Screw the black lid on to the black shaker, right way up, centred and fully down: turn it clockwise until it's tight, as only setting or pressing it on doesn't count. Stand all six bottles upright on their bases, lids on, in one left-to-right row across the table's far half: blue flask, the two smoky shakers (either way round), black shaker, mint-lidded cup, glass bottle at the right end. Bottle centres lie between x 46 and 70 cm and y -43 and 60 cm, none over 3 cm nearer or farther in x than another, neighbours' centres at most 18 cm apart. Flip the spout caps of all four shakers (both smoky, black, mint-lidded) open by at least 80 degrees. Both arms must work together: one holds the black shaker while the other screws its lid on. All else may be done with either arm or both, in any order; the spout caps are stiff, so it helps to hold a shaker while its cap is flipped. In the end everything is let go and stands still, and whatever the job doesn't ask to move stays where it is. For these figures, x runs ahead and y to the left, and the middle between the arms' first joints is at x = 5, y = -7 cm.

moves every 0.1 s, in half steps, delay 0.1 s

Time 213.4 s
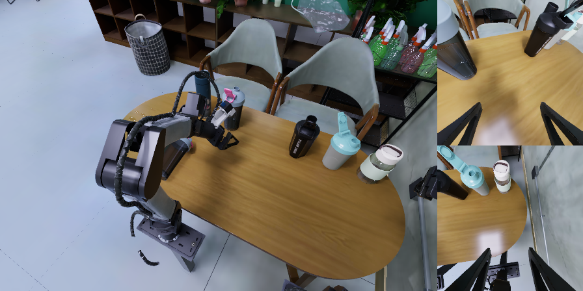C551 R616602304528588539583498444060 L513645383573560533554480418092

L433516461471500515500
L429514461471498515500
L413510466472492516500
L435508465477496512500
L438508462475496513500
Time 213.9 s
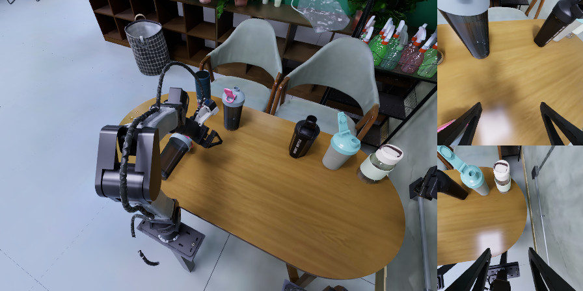C551 R616602304528588539583498444060 L498645382564569532562477425092

L431510462472496512500
L415508465471492513500
L437510466474496509500
L441518460469498509500
L436522458464496507500
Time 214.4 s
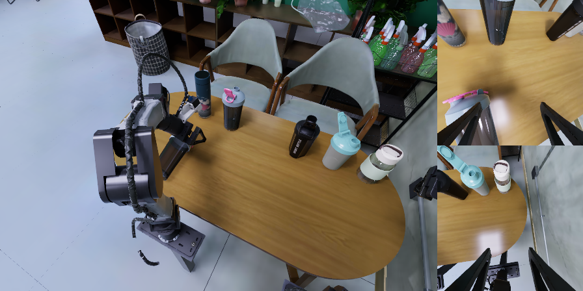C551 R616602304528588539583498444060 L484642381556576533570478433092

L417520460462492508500
L440520463467496505500
L445520458467498504500
L441522454461498501500
L423522457460494502500
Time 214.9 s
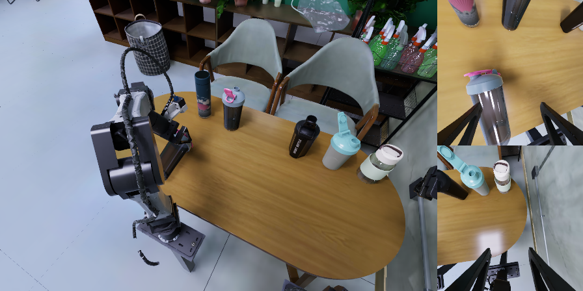C551 R616602304528588539583498444060 L469642380548583529577476441092

L443520459463498501500
L457524455460502498500
L463524455459504496500
L459526457459500496500
L466526456461500495500
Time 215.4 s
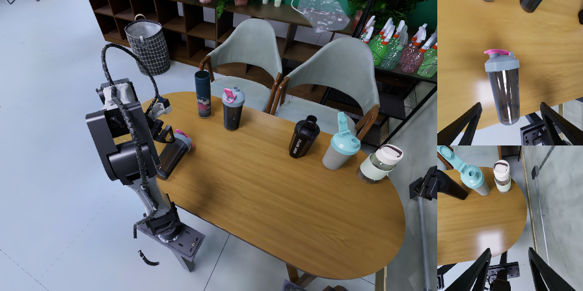C551 R616602304528588539583498444060 L456644379542588521582474449092

L478522455465502494500
L489524459464504492500
L496526460464504492500
L501528462464504492500
L503526462466504491500
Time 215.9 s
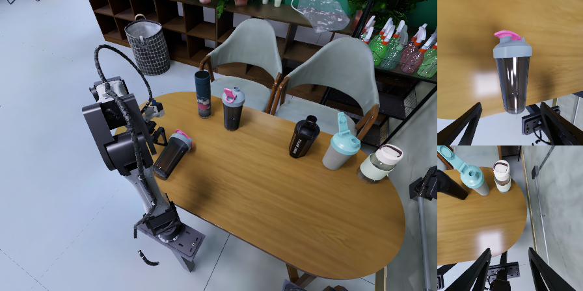C551 R616602304528588539583498444060 L449648377538592510584470455092

L506524463466504491500
L506524465465502489500
L508522464467502490500
L512516467471502489500
L516510467475502487500
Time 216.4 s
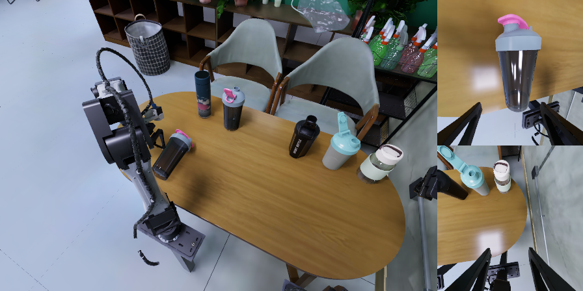C551 R616602304528588539583498444060 L446651376536593502584468457092

L517508469477500486500
L519508468478500485500
L519510468478500485500
L518508471480500489500
L514502477485500491500
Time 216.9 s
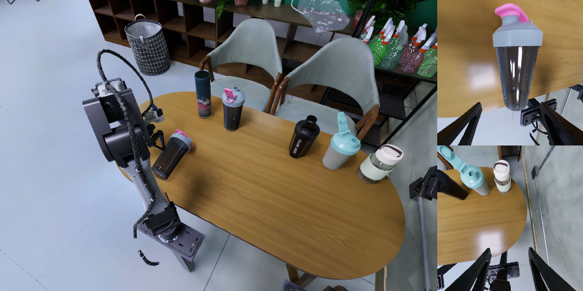C551 R616602304528588539583498444060 L447652375538593497584464458092

L511496484491500493500
L507496491496500495500
L505498496
hold
hold
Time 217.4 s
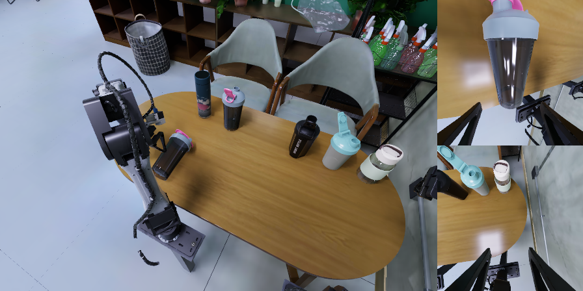C551 R616602304528588539583498444060 L448652372540591492582460460092

hold
L514526496504500498500
L524554490506498498500
L528564488507498497500
L523558499512498502500
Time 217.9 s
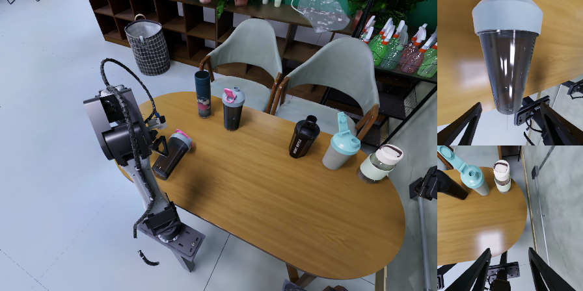C551 R616602304528588539583498444060 L451657369544589489581455462092

L520550515518498505500
L516542517517498508500
L513534516514498507500
L506522519514498507500
L505516517513498505500
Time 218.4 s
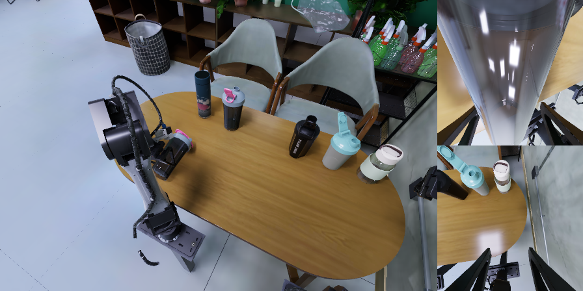C551 R616602304528588539583498444060 L455667367544589491581456462092

L504510514511498504500
L505508511509500505500
L504504509508500503500
L503502507506500504500
L502500506506500504460
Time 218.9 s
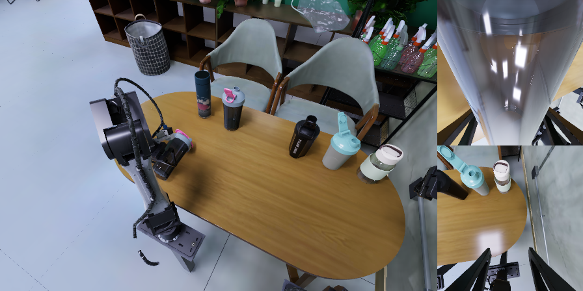C551 R616602304528588539583498444060 L455669368544590493582457461092

L502500506506500504460
L504500505505500502474
L502498504505500502474
L500498504503500503474
L500482504
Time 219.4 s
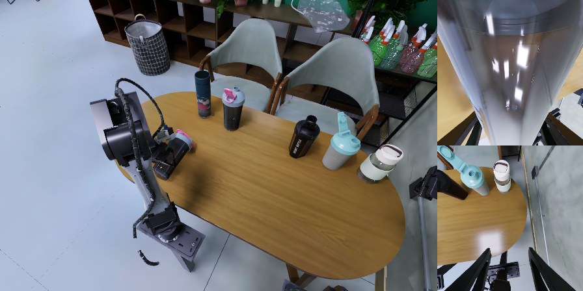C551 R616602304528588539583498444060 L456669368543590494582458461076

L500468504
L497440503
L496414502
L497428499
L501454491
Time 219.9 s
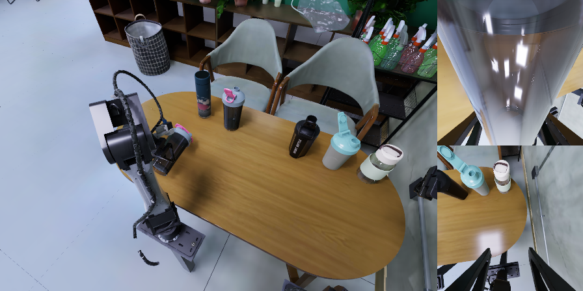C551 R616602304528588539583498444060 L455662371541591498583462459076

L504480483492500497490
L503490486492500497490
L501492491
L498492496
L498494501
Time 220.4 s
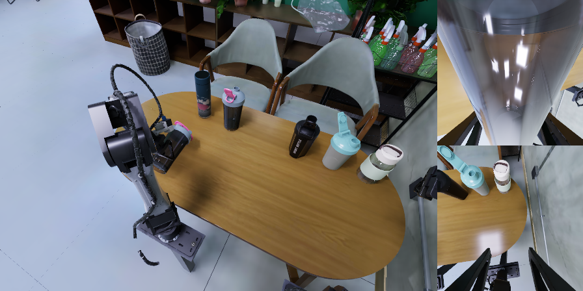C551 R616602304528588539583498444060 L456658369542591496582460460076

L497498503
hold
hold
hold
L509488501514496507490
L519472498528492514490
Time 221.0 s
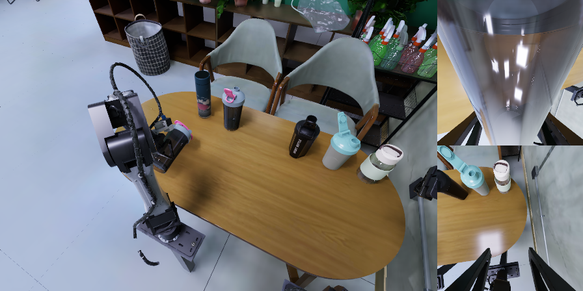C551 R616602304528588539583498444060 L456658369542591496582460460076

L544462492539492520490
L565458494546496521490
L555476502537496515490
L554488505533498510490
L558494508530500509490
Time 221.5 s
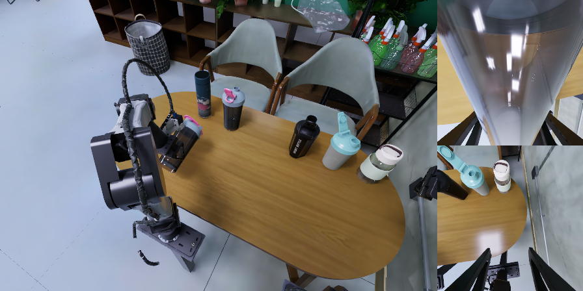C551 R616602304528588539583498444060 L467650364533593515585477453076

L570492505534504509490
L576484504537508506490
L574486510538510501490
L571488513535510500490
L574490514534512498490
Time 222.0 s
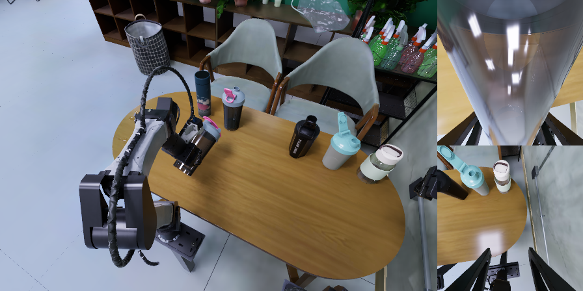C551 R616602304528588539583498444060 L481648360532591525580488442076

L579488516535512496490
L576486519536512493490
L579486522536510489490
L583484525538510486490
L589482525539512483490
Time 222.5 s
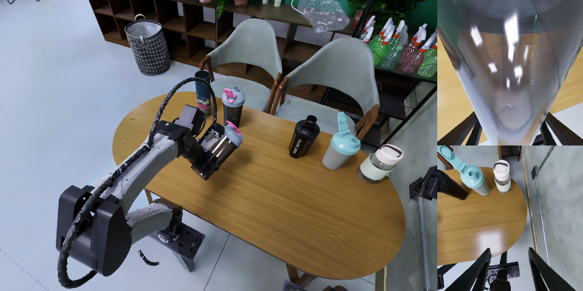C551 R616602304528588539583498444060 L498647355538587531568496427076

L594478525540510481490
L597474528540508476490
L601470528539506474490
L578470534533500475490
L580470535532498473490
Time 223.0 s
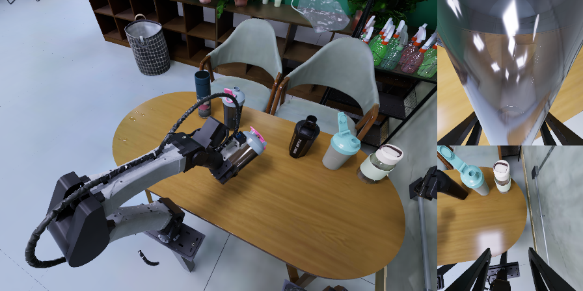C551 R616602304528588539583498444060 L515648351548580535556502417076

L588474532533498471490
L604474525534502468490
L585470524529500470490
L585462531530494468490
L593458529532494464490
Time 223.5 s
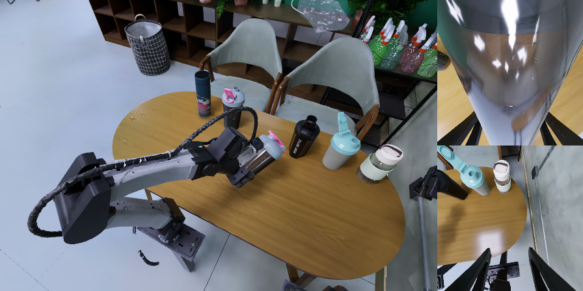C551 R616602304528588539583498444060 L527649349556574538551506414076

L608464523534494462490
L586466524528494464490
L586458528529490461490
L593450529529488457490
L608452523530488454490
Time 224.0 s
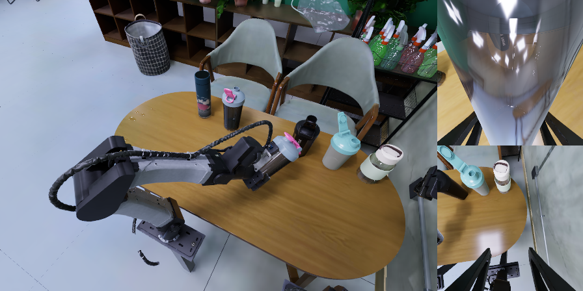C551 R616602304528588539583498444060 L540650349563565543549510414076

L586452522526490458490
R484502522502504499490 L588442527526484454490
R466504543503510497490 L595432529529482451490
R453506562505514496494 L611438526530482448490
R467508545504518498500 L590432522525484452490
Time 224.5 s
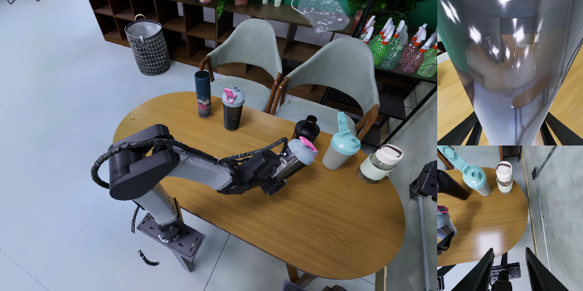C551 R614602306529588539583497444051 L554653348567555550551514415076

R472508541506524498500 L591424528526480445490
R470510546507528495500 L593420529527476442490
R454514561508526494500 L610430527529474442490
R471514545507524497500 L579434521522478449490
R477514543508528494500 L568430525521474447490
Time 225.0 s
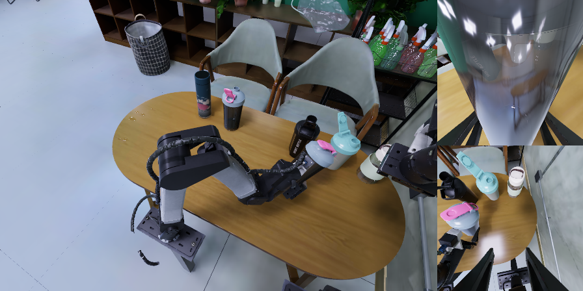C551 R603603317532586540581497441051 L571656348570541558557517419076

R470514546510530493500 L564430527522470445490
R453516557509526492500 L576440526522468445490
R451522563511528491500 L565456520519470448490
R454522561512532488500 L548458521517468449490
R456518558516532487500 L536454524517466449490
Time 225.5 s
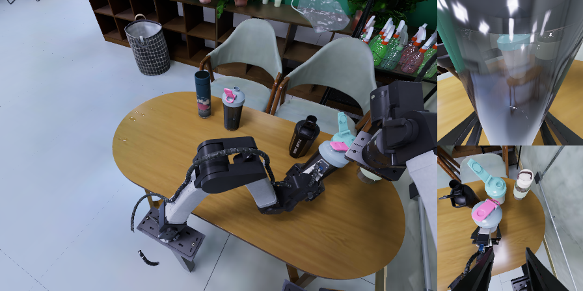C551 R592606329539583540574497433051 L587657350568523569568516428076

R456522558518534486500 L524456520515468450490
R457522558521536482500 L512460517512470453490
R459522557521536482500 L502466514511472456490
R476530552522538480500 L495478513508478464490
R493532544524540479500 L491490510506484469490
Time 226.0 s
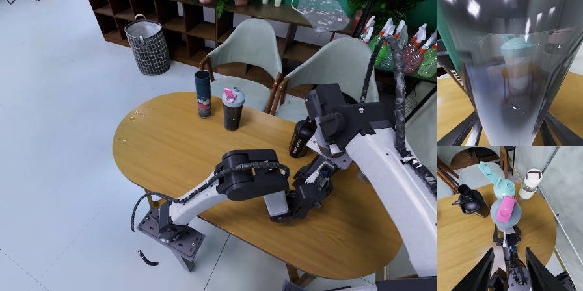C551 R580613341551577538565495424051 L593659352560508579579509439076

R506528534524538479500 L488496507506488473490
R508520518518528481500 L492486506505490476490
R509510505512518486500 L493488503505492476490
R508502499507512491500 L493488503504494479490
R507500497503508492500 L492498501505494481490
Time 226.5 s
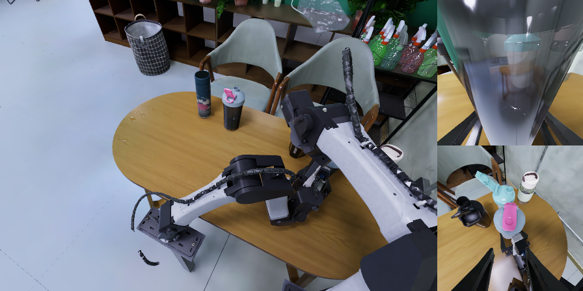C551 R580618346562570536551498414051 L593663353558504582581506442076

R505502496501506491500 L492496501504494483490
R503502497499504492500 L488500498503494486490
R502504495499502494500 L486504493503496488490
R500504496 L483508490502496490490
R502504495 L482512488502496490490
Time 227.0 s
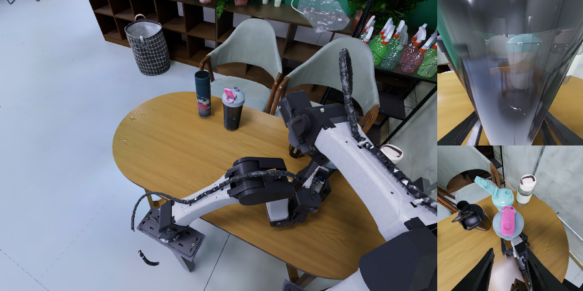C551 R580618346565567536549499413051 L593663353557501582582502443076

L481516486502496495490
L482516488502496495490
L482514493
L482514495
L483514496
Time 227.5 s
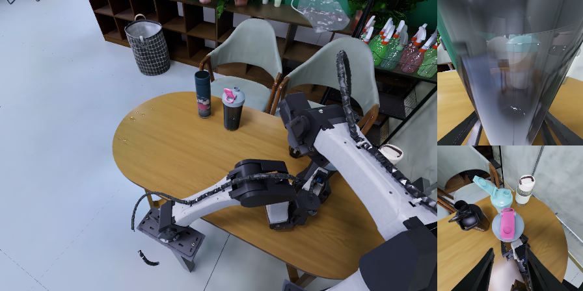C551 R580618346566567535549498413051 L592663352557499582582500443076

L483514496
L483514496
L483514496
L486512497
L491512499
